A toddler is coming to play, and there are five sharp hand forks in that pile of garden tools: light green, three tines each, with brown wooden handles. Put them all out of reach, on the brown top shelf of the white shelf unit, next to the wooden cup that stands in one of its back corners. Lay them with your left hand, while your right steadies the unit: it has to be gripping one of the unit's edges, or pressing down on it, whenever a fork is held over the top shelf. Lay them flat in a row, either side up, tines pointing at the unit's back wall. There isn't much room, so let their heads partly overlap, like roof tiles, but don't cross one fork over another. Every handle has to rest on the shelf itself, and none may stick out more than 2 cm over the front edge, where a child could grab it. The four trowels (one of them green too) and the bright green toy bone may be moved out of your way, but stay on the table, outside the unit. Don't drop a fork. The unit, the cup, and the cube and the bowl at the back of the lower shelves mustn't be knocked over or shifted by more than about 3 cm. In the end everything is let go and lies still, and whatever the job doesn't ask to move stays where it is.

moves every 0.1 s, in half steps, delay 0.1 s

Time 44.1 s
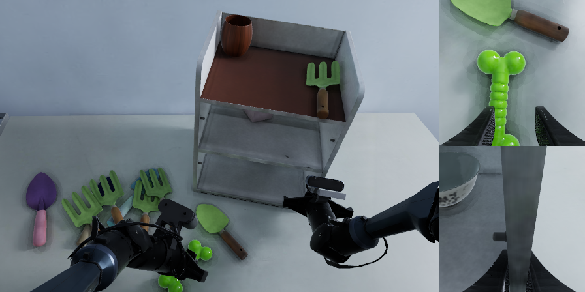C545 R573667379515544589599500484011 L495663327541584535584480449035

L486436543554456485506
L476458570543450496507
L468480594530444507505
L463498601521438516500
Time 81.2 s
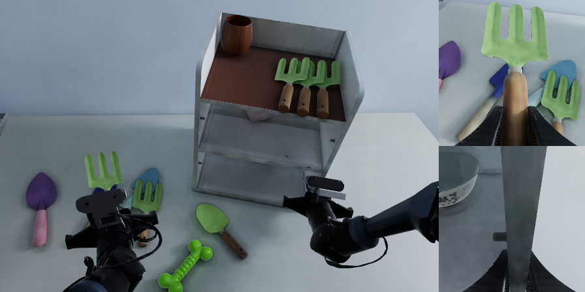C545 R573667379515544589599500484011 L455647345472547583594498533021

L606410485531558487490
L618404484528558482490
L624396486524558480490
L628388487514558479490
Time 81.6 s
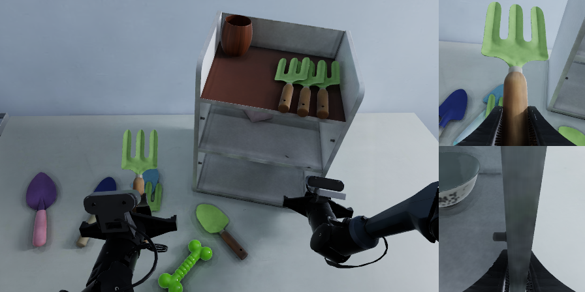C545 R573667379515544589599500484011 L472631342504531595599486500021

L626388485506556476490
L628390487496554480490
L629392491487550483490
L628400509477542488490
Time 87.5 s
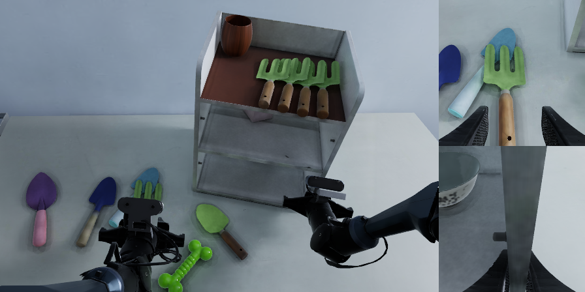C545 R573667379515544589599500484011 L471661346494559580600509501046

L486532495492492505500
L494516496496496504500
L500508496
L502506496
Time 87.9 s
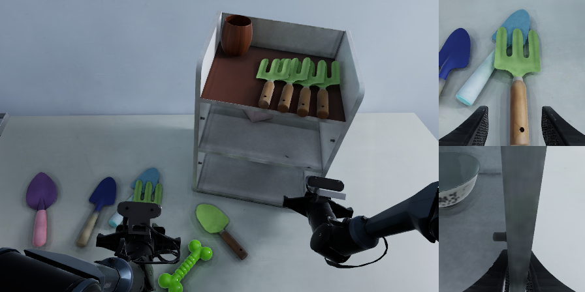C545 R573667379515544589599500484011 L468666346488562577599513506046

L502506496
L500506496
L500504496
L500504498
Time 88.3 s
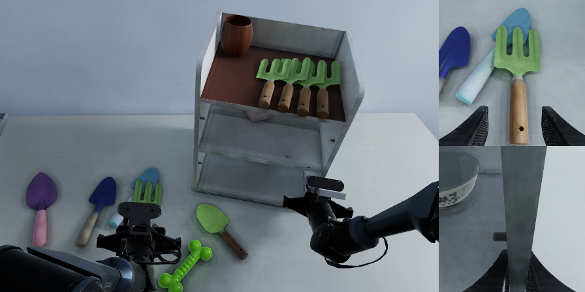C545 R573667379515544589599500484011 L468666346487562577599513506046

hold
hold
hold
hold
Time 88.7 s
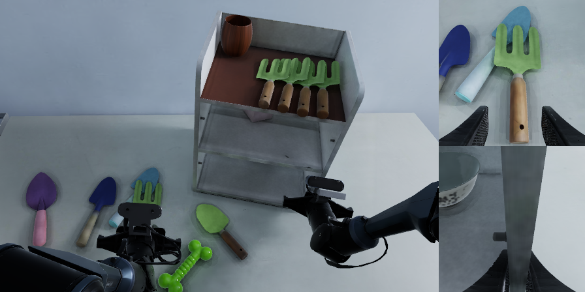C545 R573667379515544589599500484011 L468667346487563577599513506046

L499512510502500500490
L496524522504500500490
L495534532506500499491
L497536536508502497500
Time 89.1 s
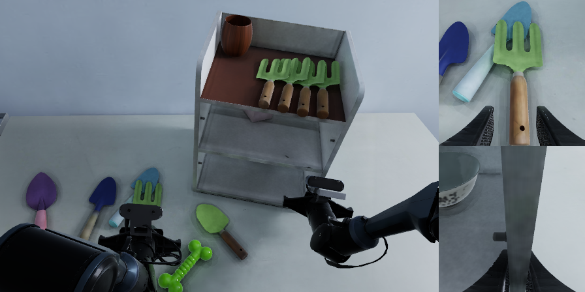C545 R573667379515544589599500484011 L467670347486563576599514506036

L499534534510502497500
L499532532510500497500
L502524526510500497500
L500520524508500497500
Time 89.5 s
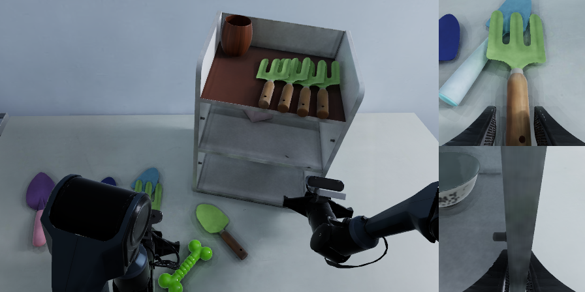C545 R573667379515544589599500484011 L467678350486561578599515505033

L500512520506500497500
L501508516504498496500
L501502512
L501498510
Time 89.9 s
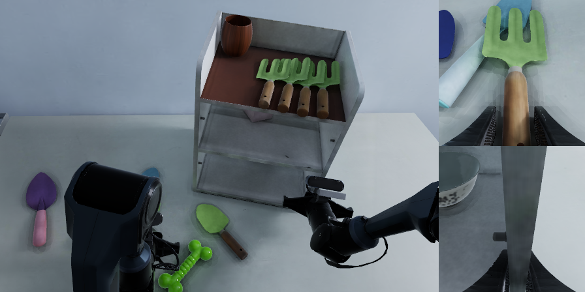C545 R573667379515544589599500484011 L467681352487560579599515506033

L501496510504500496468
L501496510504500496468
L501494510504500496480
L501494510502498496480
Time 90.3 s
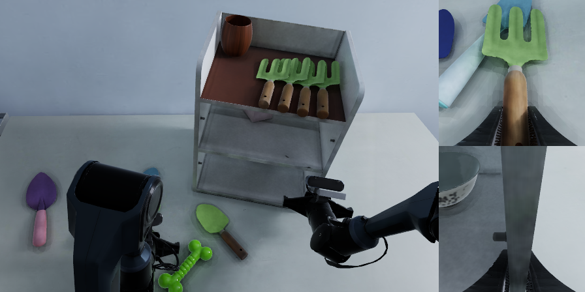C545 R573667379515544589599500484011 L467681352487560579599514506021

L501496508502498498480
L501488506
L502482502
L500468500
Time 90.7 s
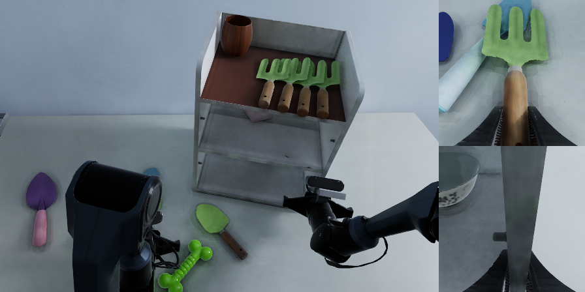C545 R573667379515544589599500484011 L467680353487560579599513506021

L498458498
L499444494
L499436492
L501436490
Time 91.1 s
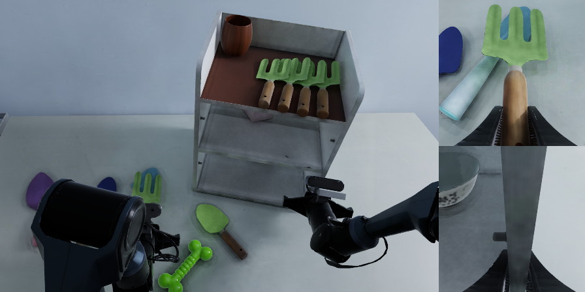C545 R573667379515544589599500484011 L467672353487559580599512507021

L503442488
L505458488
L505470490
L504484494
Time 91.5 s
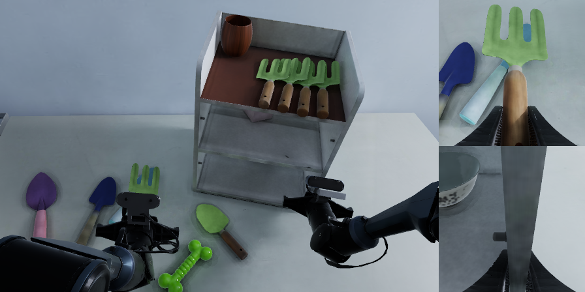C545 R573667379515544589599500484011 L466664351486559580599514507021

L506490499
L506494501
L506494501
L506494503
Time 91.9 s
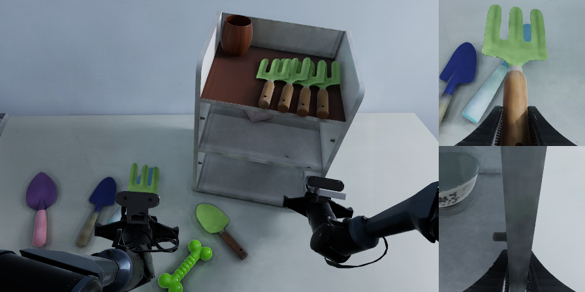C545 R573667379515544589599500484011 L466663351486560579599514507021

L506494503
L506496501
L504498500
hold
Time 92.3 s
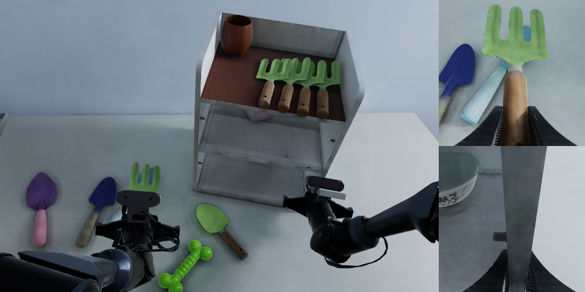C545 R573667379515544589599500484011 L467662351487559579599513507021

hold
hold
L504478494504506496490
L509456487510510495490
L528424480521520490490
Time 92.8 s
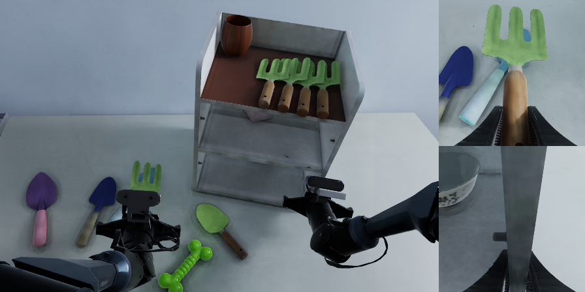C545 R573667379515544589599500484011 L468659351489558581599511506021

L542404474527528488490
L561388469528534482490
L573382468526536480490
L581376471522536478490
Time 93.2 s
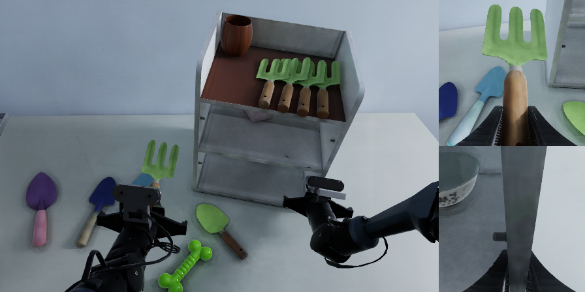C545 R573667379515544589599500484011 L476641347507543590600502491021

L584368475518536477490
L588366477510536477490
L590368480504534478490
L591372494494532481490
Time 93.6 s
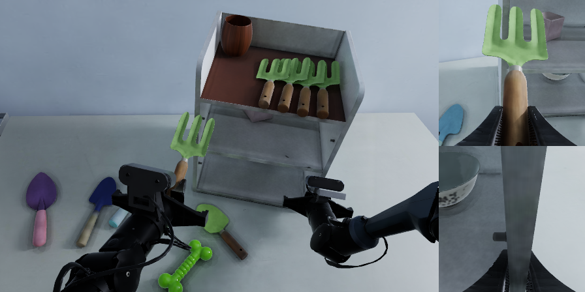C545 R573667379515544589599500484011 L490619344531531590595490470021

L592376508487528485490
L587388540480518494490
L584412569474510502490
L568448598471500510490
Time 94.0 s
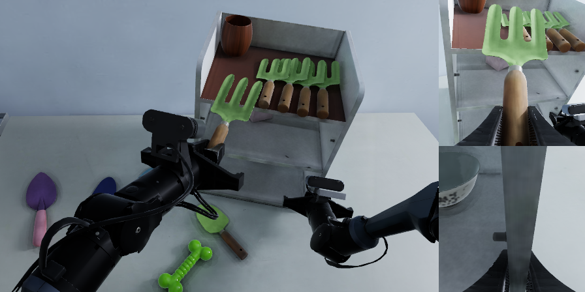C545 R573667379515544589599500484011 L506595346548531582588480456021

L554476615471492514490
L542496620473488516490
L532504615477486516490
L525506607483486517490
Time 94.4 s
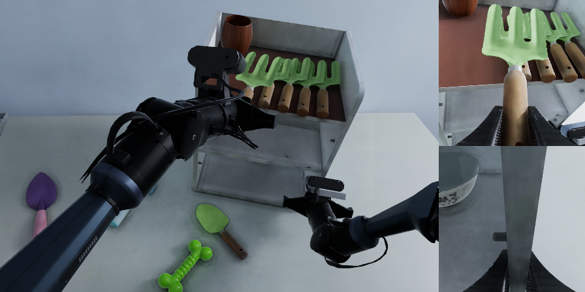C545 R573667379515544589599500484011 L516589365543547577590479462021

L522508600485486515490
L516518590489490511490
L511524581493492507490
L505536565496496506490
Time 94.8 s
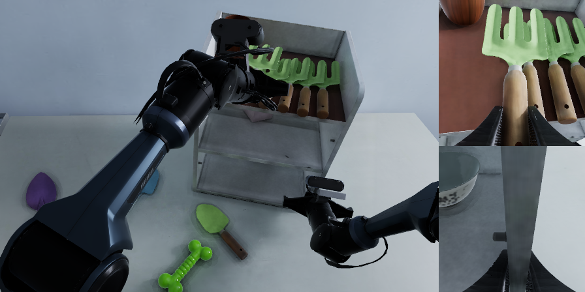C545 R573667379515544589599500484011 L521589381536555575593483468021

L499544554
L497546540
L497540530
L498532522
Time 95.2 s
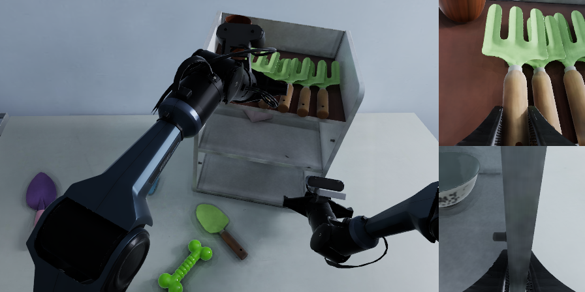C545 R573667379515544589599500484011 L522595387534558574594485469021

L496530518
L497522516
L495516514
L495512512502498500514
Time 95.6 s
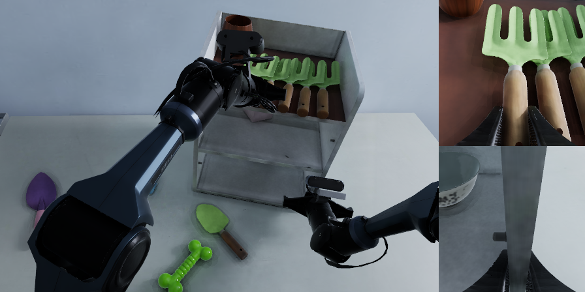C545 R573667379515544589599500484011 L522598388534558574594485469021

L495510512502498500508
L495510510500498500505
L495512510
L495512508
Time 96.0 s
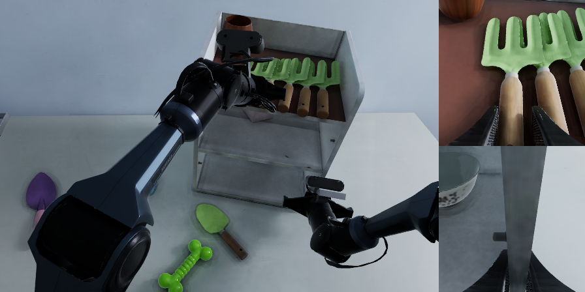C545 R573667379515544589599500484011 L522598389534557575594484469029

L496512506
L498510504
L500506502
hold
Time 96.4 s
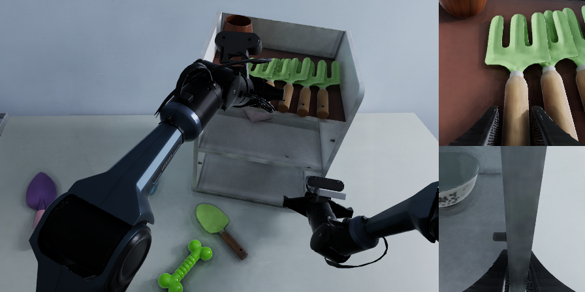C545 R573667379515544589599500484011 L521600390533557575594485470029

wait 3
L499488490
L498478480
R500500500500500500526 L497462462
R500500500500500500526 L497444442
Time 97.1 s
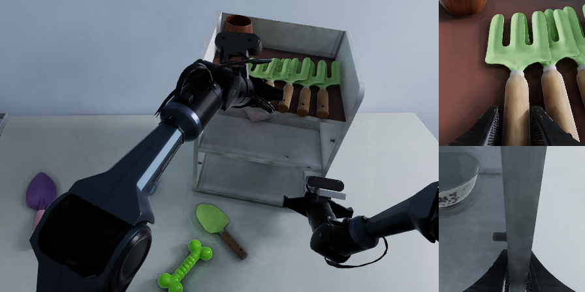C545 R573667379515544589599499484014 L521599389533558575594484470029

R499496490502502504522 L507428416502500500529
R504494480503508510506 L515420399502500500529
R503488464503510510500 L517424395502498500516
R508484451503512510500 L515428399
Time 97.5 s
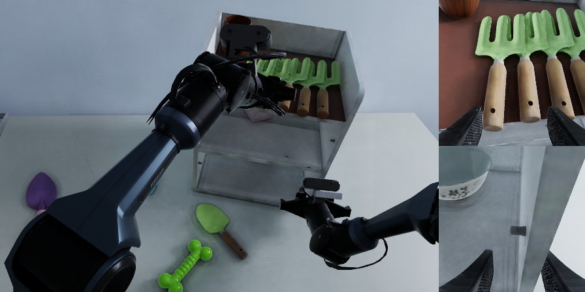C545 R571668378512544589599496489039 L523590377534558575594485470057

R511476441503512508500 L509444420
R511474437503512508500 L503456438
R515478447503512506500 L497472464
R518482457503514506500 L496482480
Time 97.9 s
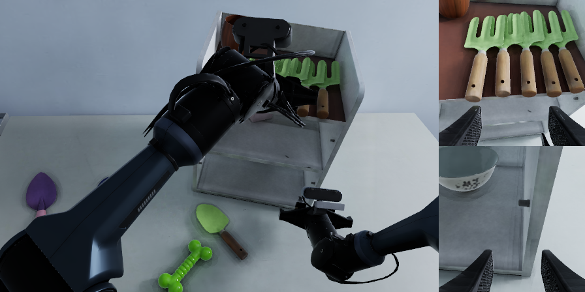C545 R568665369510545589599497490039 L526582365533557575594485470058

R520486476503514506500 L495486490
R523490488503514506500 L495486490
R525492494503512506500 L495486492
R522492496503512506500 L493488491
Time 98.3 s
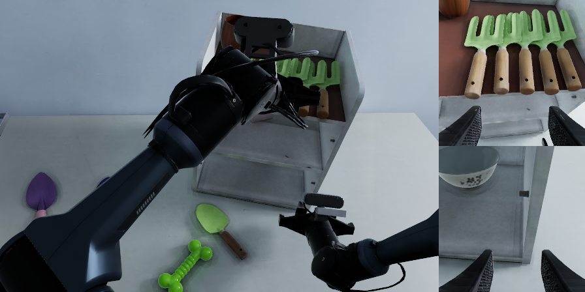C545 R568664365511545589599497489039 L526582364533558575594485470058

R522492496503512506500 L495488494
R522492498503512506500 L496492496
R518494498504510504500 L498496498
R510498499502506504500
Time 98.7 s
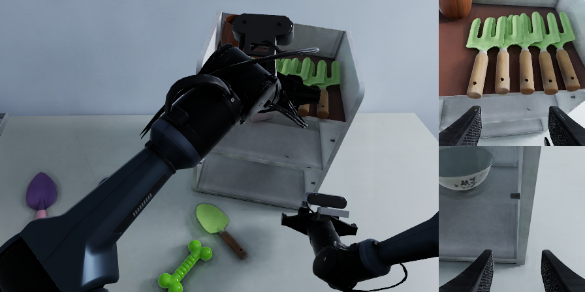C545 R570663364513544589599498486039 L526580363532557575594485471058

R506498499
hold
hold
hold
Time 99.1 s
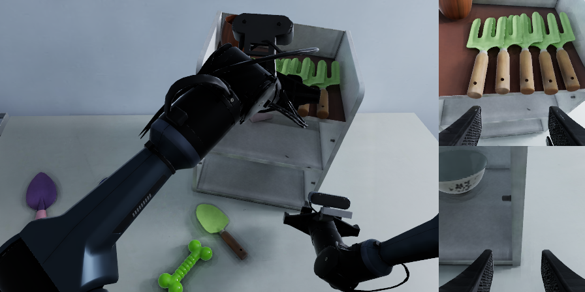C545 R571663364515544589599500484039 L526580363532557576594485471058

hold
hold
hold
hold
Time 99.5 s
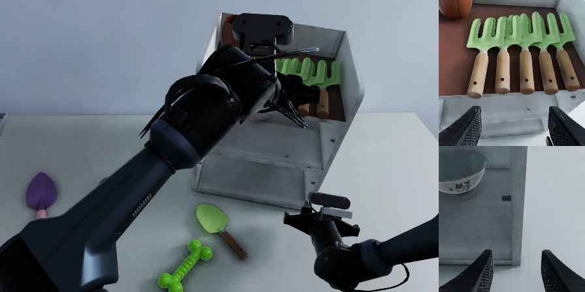C545 R571663364515544589599500484039 L526580363532557576594485471058

hold
hold
hold
hold
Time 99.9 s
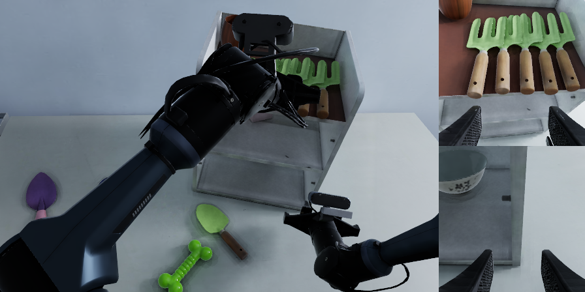C545 R571663364515544589599500484039 L526580363532557576594485471058

hold
hold
hold
hold
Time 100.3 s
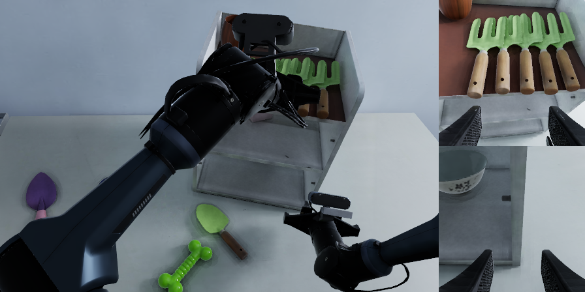C545 R571663364515544589599500484039 L526580363532557576594485471058

done
